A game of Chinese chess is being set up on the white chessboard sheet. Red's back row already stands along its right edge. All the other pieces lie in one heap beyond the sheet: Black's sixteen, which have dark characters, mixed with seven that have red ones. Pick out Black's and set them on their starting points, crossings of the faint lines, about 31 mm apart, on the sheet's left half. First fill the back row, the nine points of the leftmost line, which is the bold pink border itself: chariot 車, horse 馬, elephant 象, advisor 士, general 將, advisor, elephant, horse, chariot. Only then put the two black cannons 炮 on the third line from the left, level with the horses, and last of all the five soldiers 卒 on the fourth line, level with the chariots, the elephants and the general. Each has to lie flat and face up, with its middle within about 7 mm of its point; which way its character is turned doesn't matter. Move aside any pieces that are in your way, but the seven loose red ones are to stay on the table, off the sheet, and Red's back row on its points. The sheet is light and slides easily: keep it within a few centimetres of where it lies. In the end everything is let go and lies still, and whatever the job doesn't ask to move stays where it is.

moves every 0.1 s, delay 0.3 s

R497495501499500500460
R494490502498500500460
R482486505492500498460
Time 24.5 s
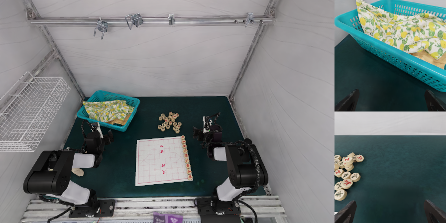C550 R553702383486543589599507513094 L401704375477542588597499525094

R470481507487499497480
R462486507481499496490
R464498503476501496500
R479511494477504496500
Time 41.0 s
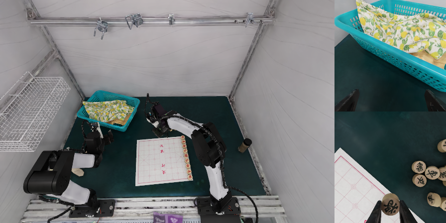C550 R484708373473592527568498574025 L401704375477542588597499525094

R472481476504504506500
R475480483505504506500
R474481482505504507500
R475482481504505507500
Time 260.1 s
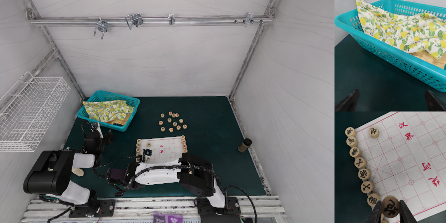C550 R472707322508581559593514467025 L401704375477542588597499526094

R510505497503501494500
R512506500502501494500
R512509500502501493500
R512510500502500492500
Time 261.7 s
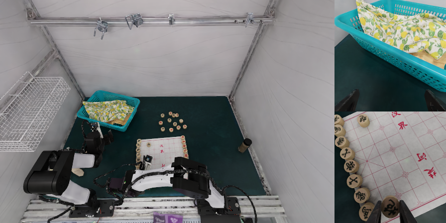C550 R474712318515579559594508467025 L401704375477542588597499526094

hold
hold
hold
hold
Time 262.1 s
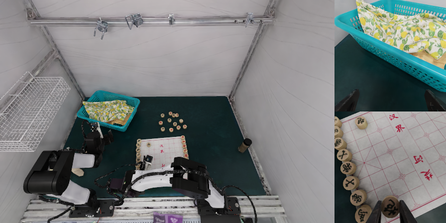C550 R475712318516578560594506467025 L401704375477542588597499526094

R500505500500500499500
R501509499500500497500
R503514499500500496500
R503516499500500495500
R502512499500500496500
R502509500
R500503500
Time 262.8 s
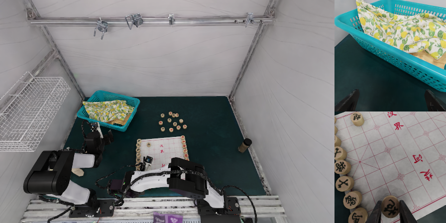C550 R476716318519578560594502467025 L401704375477542588597499526094

hold
hold
hold
hold
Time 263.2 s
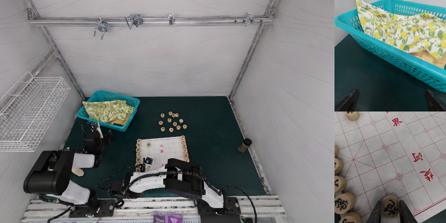C550 R477718318522577560594499467025 L401704375477542588597499526094

hold
R499500500500500500516
R499500500500500500516
R499500500500500500511
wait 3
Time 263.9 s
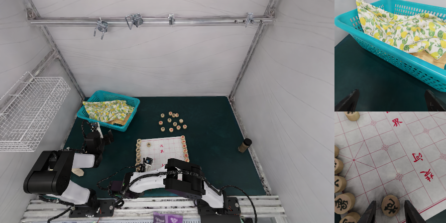C550 R477718318521577560594499467040 L401704375477542588597499526094

R498491500500500503500
R495481500500500507500
R493468501501500511494
R490456502501500514494
R494456512500498512500
R499464521499496507500
R504476533498492503500
R507483542496490501500
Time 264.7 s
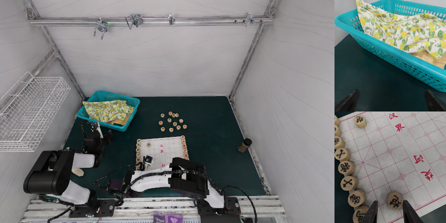C550 R474710318514578561594509467035 L401704375477542588597499526094

R507487542496488501500
R503488541495485502500
R500490540494484503500
R499491541493483503500
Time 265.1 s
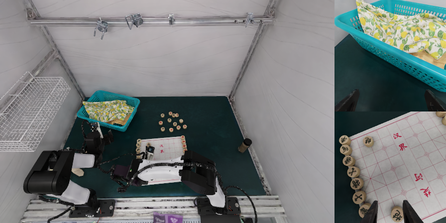C550 R478705328513579560595507470035 L401704375477542588597499526094

R495491529495485504500
R494492529495485505500
R495492531495484505500
R496491538495483506500
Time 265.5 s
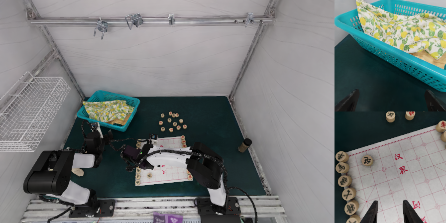C550 R482704343511581557598502478035 L401704375477542588597499526094

R496490532496487506500
R493490532497485507500
R491489535497484507500
R490490543497483507500
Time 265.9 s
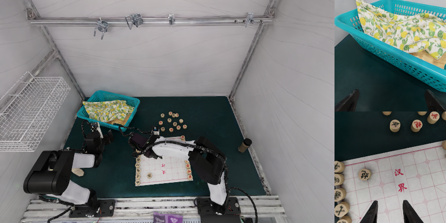C550 R486705353508584553599498487035 L401704375477542588597499526094

R490490538498486507500
R490496536498485506500
R491500536497484506500
R492500543497483506500
